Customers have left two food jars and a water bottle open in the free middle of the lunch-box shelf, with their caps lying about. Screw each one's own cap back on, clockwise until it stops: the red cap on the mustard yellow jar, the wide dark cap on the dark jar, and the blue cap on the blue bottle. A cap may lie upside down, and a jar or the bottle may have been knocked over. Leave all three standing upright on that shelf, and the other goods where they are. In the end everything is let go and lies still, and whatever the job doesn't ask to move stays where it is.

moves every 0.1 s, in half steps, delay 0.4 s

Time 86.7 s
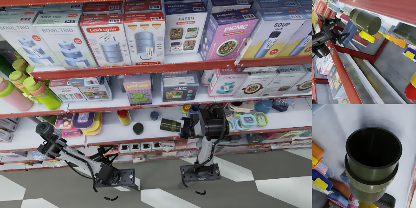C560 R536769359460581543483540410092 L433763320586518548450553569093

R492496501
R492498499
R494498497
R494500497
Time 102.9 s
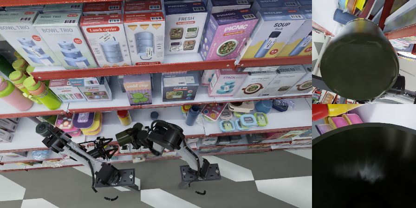C560 R452755341421545541523585452085 L434752327589501546482409536093

R496492500
R496492500
R496490500
R496492500
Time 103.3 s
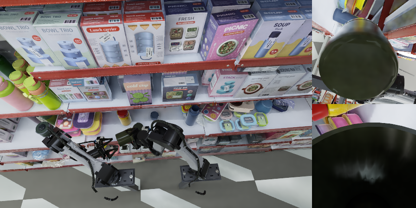C560 R452755341421545541523585452085 L434751327589501546482409536093

R496492500
R496492500
R498492500 L512506499
R498492500 L522508500
R498492500 L533508507
R498494500 L537512515502498502500
R498496500 L538512523
R498496500 L535512529500494502500
R498496500 L529512534500492502500
R498496500 L523514538500492500500
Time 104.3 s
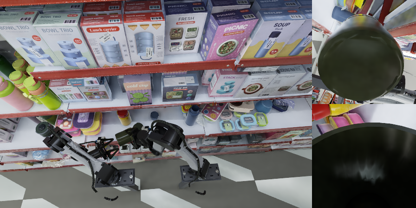C560 R451755341421544542522585452085 L437751326589500545481409537093

R498496500 L518518541500492500500
L514520543500494500500
L509520537
L509516531500498502500
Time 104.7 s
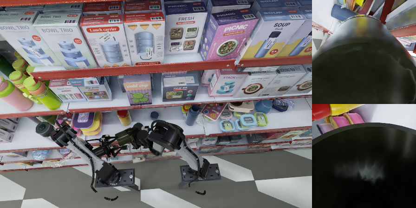C560 R451754341420544542522585452085 L443751330590500544482409537093

L506512522
L505508514
L503506508
L501506508498494498500
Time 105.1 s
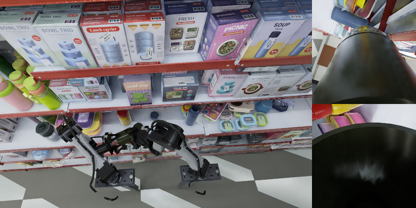C560 R451754341420544542522585452085 L445754334590500543483409537093

L501506506
L501506506
L503506506
L503506506
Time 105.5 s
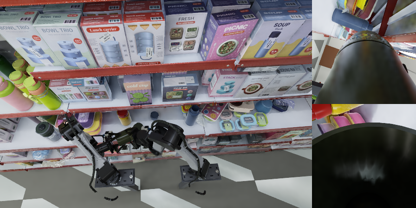C560 R451754341420544541522585452085 L445754336590501543484408536093

L503504506
L503504506
L501504506
L502504504
L502504504
L503504506
L502504504
L502504504
L502504504
L502504504
L502504504
L502504504
L502504504
L502504502
hold
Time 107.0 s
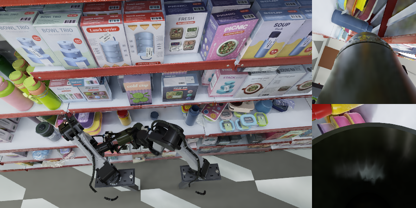C560 R451754341420544541522585452085 L445754336590501544483408536093

hold
hold
hold
L502502500500502500473
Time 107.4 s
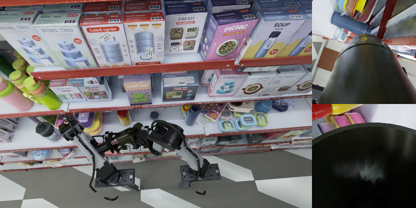C560 R451754341420544541522585452085 L445755336589500545482409536093

L502502500500502500473
R500496500 L502502500500502502481
R498494500 L502502500500502502481
R498494500 L500502500500502502481
R498494500502500504514
R498494500502500504509
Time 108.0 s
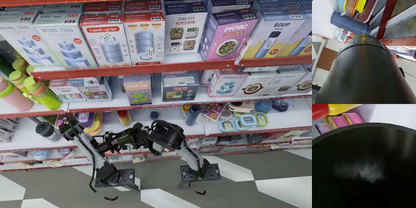C560 R451755341421545541523584451085 L445755336589500546481409537085

R498494500502500504508
hold
hold
hold
R515492491
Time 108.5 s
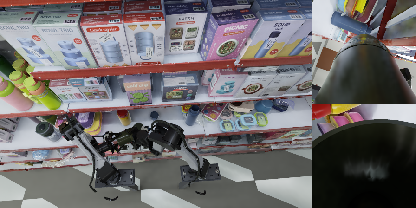C560 R451754341420544541522585452093 L445755336589500546481409537085

R531482483
R548472474
R560468473
R566478474501502494500 L496494504
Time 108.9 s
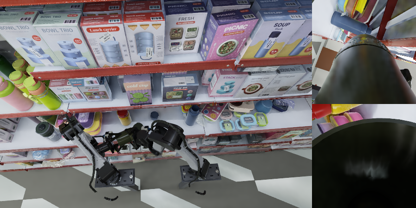C560 R451754341420544541522585452093 L445755337589501546481409538085

R570496476501504486500 L495490508498500504490
R569544486501504468500 L480476524499502516490
R570582496504506451500 L467462537498502528490
R561622513515506420500 L432450544502490540490
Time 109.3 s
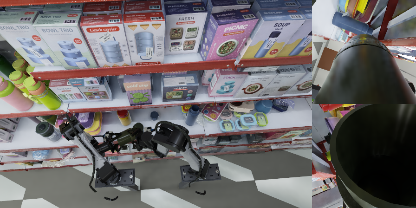C560 R458745336417538541518587455093 L445756337589501545483408536085

R560648525523506396500 L404450547502478548490
R551654536531502377500 L381464543502466542490
R552658540534500366500 L363476544503456538490
R567664536533498355500 L379490543504460524490
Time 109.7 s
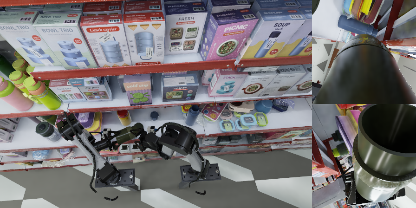C560 R463744336421541545523589460093 L441751341589513543499405532085

R585664533533498347500 L397492541506466518490
R593648530531496347500 L429492536507476509490
R597632528529496349500 L448486531508482505490
R592618522524496361500 L464482525510488503490
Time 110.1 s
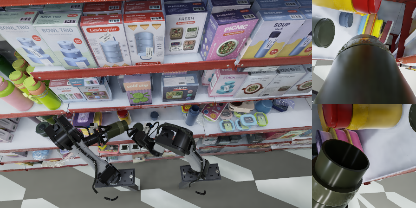C560 R457754344442558557557579478093 L423746346575533557517407532085

R588606518521496374500 L470478523512490501490
R581592511515498396500 L476476520512492501490
R573582506509500415500 L477476518514492501490
R574566499504500433500 L479476516514492499490
